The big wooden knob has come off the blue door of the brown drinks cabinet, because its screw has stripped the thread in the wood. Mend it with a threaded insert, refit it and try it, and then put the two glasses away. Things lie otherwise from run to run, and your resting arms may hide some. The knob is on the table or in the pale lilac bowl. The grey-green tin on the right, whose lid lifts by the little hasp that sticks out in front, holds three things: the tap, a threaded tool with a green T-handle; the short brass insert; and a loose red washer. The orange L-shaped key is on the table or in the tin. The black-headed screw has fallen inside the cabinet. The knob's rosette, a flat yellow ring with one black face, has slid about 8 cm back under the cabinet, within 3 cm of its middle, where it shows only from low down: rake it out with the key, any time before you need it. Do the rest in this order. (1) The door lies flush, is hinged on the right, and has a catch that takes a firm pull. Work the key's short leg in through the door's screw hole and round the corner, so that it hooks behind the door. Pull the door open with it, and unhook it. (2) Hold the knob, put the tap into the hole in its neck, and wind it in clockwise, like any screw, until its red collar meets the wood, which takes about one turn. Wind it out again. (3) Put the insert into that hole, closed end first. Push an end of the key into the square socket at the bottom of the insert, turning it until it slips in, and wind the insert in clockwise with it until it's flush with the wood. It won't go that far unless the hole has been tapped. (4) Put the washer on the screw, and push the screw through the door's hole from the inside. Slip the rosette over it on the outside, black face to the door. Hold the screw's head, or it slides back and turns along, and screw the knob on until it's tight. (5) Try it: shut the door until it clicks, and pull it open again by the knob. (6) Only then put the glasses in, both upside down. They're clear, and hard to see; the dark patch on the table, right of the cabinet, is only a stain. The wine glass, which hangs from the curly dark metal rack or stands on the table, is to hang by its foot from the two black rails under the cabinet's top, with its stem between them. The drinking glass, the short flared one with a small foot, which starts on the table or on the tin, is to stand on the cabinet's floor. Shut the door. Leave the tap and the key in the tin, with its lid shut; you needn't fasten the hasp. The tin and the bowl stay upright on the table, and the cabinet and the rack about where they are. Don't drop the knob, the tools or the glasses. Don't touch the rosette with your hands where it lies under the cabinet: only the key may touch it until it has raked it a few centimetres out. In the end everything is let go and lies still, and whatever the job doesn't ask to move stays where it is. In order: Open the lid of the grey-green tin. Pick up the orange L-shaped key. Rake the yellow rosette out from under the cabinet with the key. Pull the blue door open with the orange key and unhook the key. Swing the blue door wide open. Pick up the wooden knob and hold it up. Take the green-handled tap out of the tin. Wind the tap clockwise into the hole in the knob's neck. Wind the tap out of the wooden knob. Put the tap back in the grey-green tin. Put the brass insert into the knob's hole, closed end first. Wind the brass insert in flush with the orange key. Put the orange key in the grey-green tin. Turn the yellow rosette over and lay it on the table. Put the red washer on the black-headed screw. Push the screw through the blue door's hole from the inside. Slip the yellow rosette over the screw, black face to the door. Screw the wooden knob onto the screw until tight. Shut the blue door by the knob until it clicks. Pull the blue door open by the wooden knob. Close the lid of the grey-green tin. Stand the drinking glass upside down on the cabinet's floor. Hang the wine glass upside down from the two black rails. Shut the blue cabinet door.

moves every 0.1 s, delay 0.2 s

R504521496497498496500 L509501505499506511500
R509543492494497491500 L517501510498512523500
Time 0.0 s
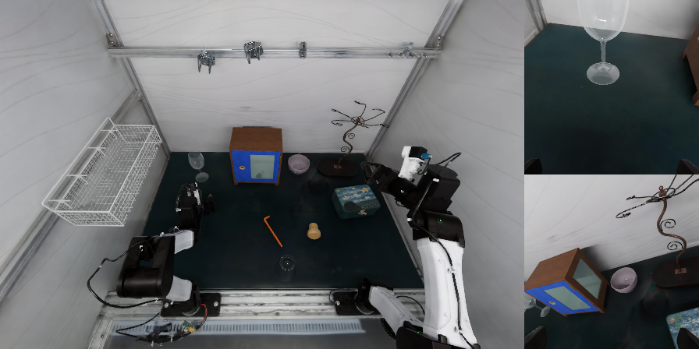C550 R588623363477527593588547509095 L431696383488541590599498514095

R521571490487497484460 L530504514498522536460
R530585489481497479460 L539501516498529545460
R535586486478495475475 L542498517501533550460
R536585483476492473494 L543496517503535552460
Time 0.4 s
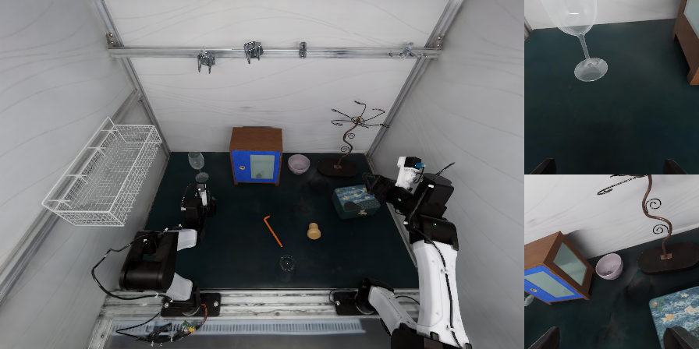C550 R593638361480538591592540503066 L437700384492543590598518500065

R536580484476489472500 L541498516504535553460
R537577487476486471500 L541501515505535553474
R534577495477484474500 L540502515506535553492
R530578502478483476500 L540505515507535553500
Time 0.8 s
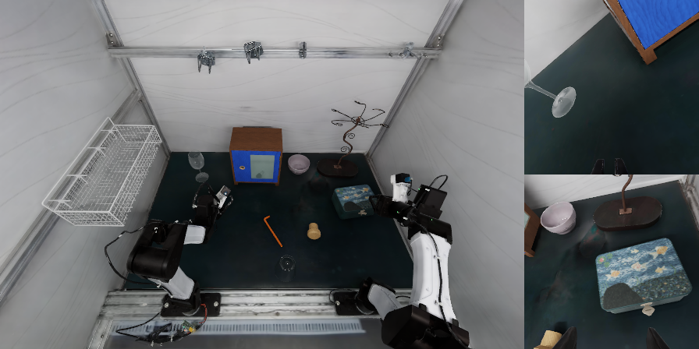C550 R605663357489563577598518499050 L450702388503544590573561468005

R517569511483485484500 L537507515507535553500
R508556520490489490500 L535510515508535553500
R501531518497493494500 L532512516508533551500
R497514513500495497500 L531514516508531549500
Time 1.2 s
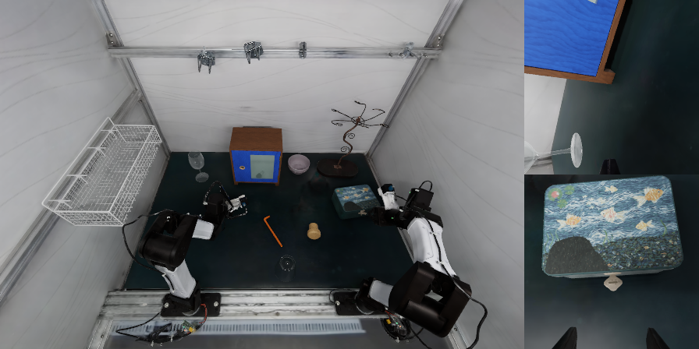C550 R613688357491581558599503510050 L461706391512545588520586453000

R498503507502497498500 L529511513506524535500
R498501503 L526506509505517523500
R498503501 L517501506504510512500
R497503500 L509499504503505506500
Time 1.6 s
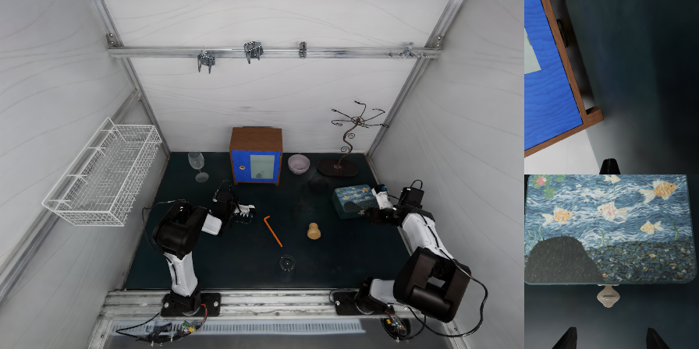C550 R614693361492582556599500514050 L470712394517548586470586458000

R496504499 L504498504502502503500
R496504499 L504498504
R496504499 L504498504
R497504499 L504498504
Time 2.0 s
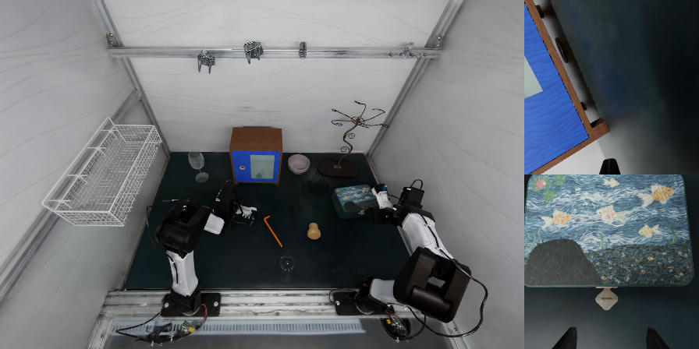C550 R614693361492582557599499514050 L472713394519548586461584461000

R498503499 L503498503
L502499502
hold
hold
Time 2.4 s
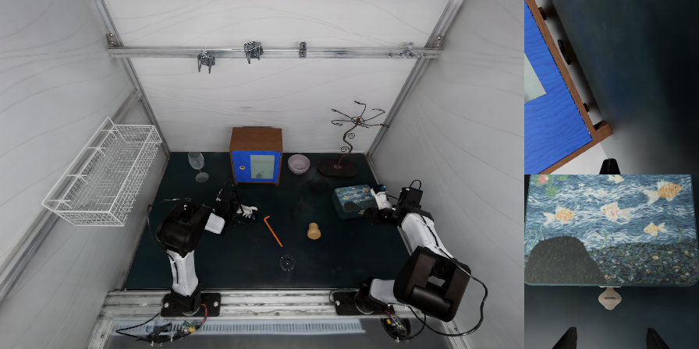C550 R613694361491582556599500516050 L473712395519548586460584463000

hold
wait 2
R500508510501501500500 L500491493493499491505
R500516521502502499500 L500482486486497481500
R498523524 L497466486478492467500
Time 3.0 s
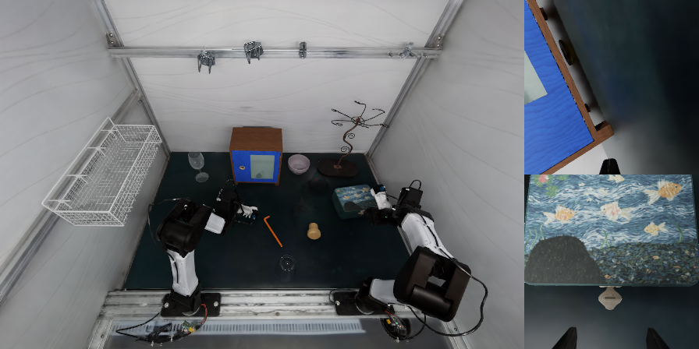C550 R613694361491582556599500516050 L473712395520548586461584462000

R500522523501503499500 L496452489474487455500
R502514517501503499500 L492458495469482449500
R503508512501503499500 L492474494463481447500
R504502507501503499500 L492484493460481447500
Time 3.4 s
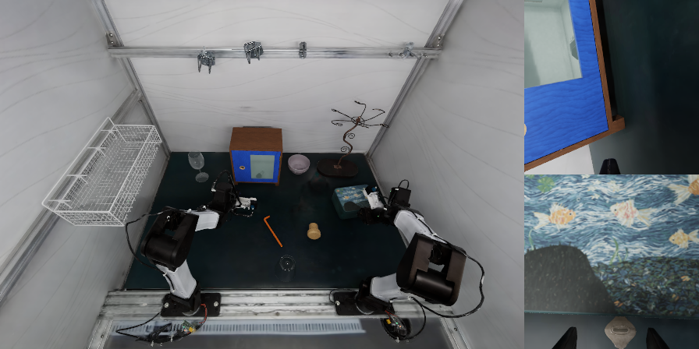C550 R610703366489583554598501518050 L473699396527551582489586450000

R504499505502503499500 L492482493459480447500
R504498505502503499500 L492474496460479448500
R504497505502502499500 L492469499461479448500
R504497505502502499500 L489468501462480452500
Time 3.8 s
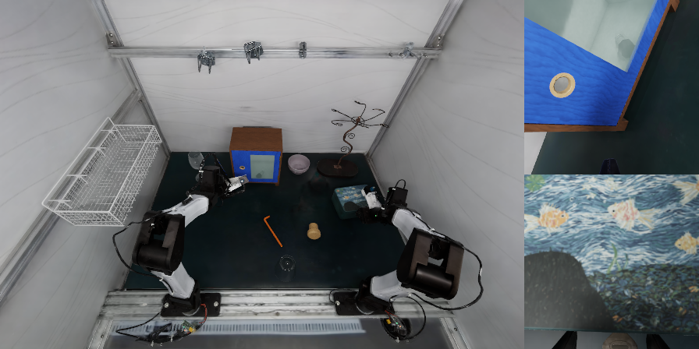C550 R610705367489584554598501518050 L468688400538557573539561431000

R504497505 L486472502463481456500
R504497505 L487477502473487468500
R503497505 L491480502484491479500
R502497504502501500495 L498492496489496488500
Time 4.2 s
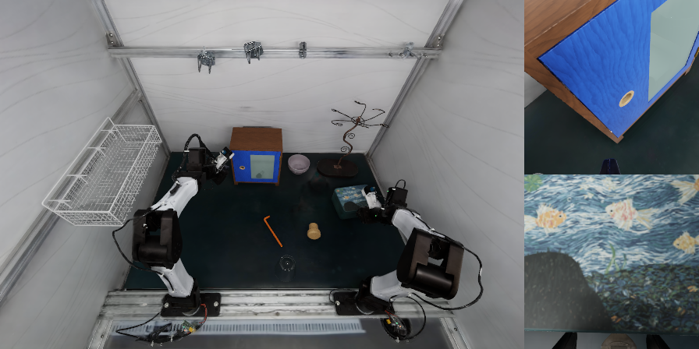C550 R610705367490584554599501517050 L462673407548556568572519433000

R502496504502500500495 L500500494492499493500
R501496504502500500490 L501504493493500495500
R500497503502499500490 L501505493494501496500
R500497503502499500490 L501503494495501496500
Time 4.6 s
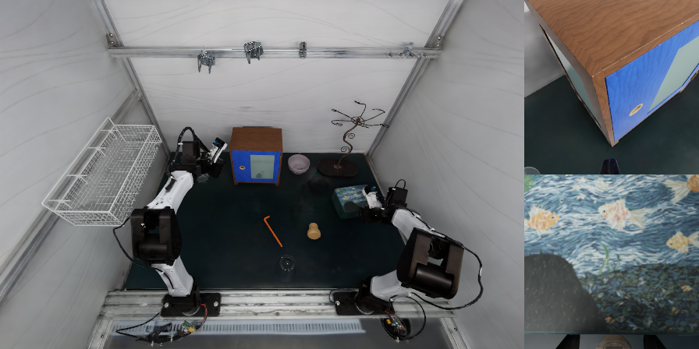C550 R611705368492584554599500515045 L460668409549556567578507437000

R499497503501499501490 L501502495496501497500
R499497503501499501490 L502501496497501497500
R498497503501499501490 L500500497
R499497502501499501490
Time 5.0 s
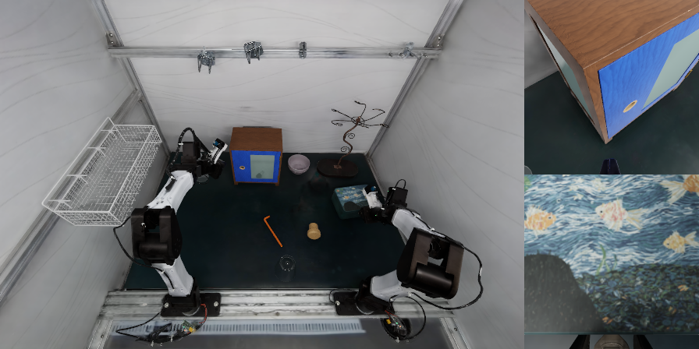C550 R612705368492584554599500515030 L461669407551557564577503436000

R499496502501499500490
R499497502501499501490
R499497502501499501495
R499497502501499501495
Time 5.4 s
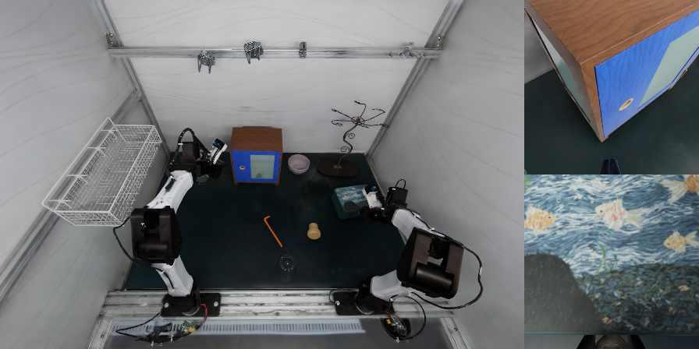C550 R611705368492584554599500515024 L461669407552557563577500436000

R498484499498500501495
R498470497495500501505
R497461499495500501500
R497457502496501500500
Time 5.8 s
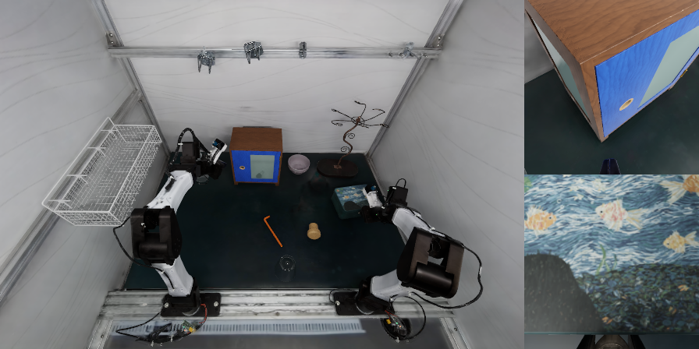C550 R612703368491584553599501515024 L461669407552557563577500436000

R497460505497501499500
R497462508497501498500
R497473509497501498500
R498489506495502498500
